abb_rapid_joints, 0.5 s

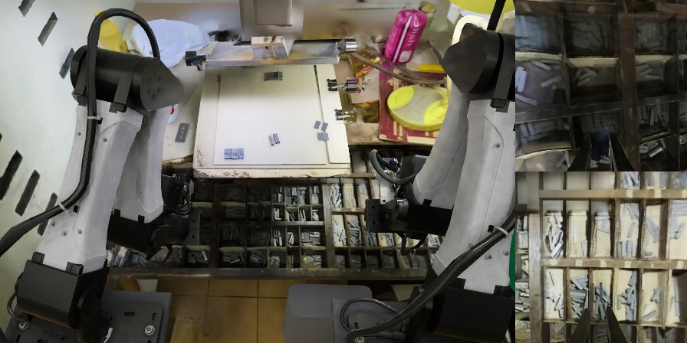R joints -9 137 25 48 -7 -9, 281 -250 -160, 45 6 -89, 5 -100 -4, 13. L joints -14 151 23 65 6 -14, 250 153 -191, 43 -20 -88, -6 -98 19, 15. Camera -88 -20 556, 55 4 -83, 4 -100 -2
T_ROB_R: MoveAbsJ [-9.2,137.4,24.6,48.3,-7.0,-9.5], vmax, fine, tool0;
T_ROB_R: g_MoveTo 13.1;
T_ROB_L: MoveAbsJ [-13.9,151.0,23.2,65.2,5.8,-14.2], vmax, fine, tool0;
T_ROB_L: g_MoveTo 15.3;

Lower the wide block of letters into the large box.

T_ROB_R: g_MoveTo 11.9;
T_ROB_L: MoveAbsJ [-14.0,156.3,26.9,66.7,5.9,-14.3], vmax, fine, tool0;
T_ROB_L: g_MoveTo 12.7;
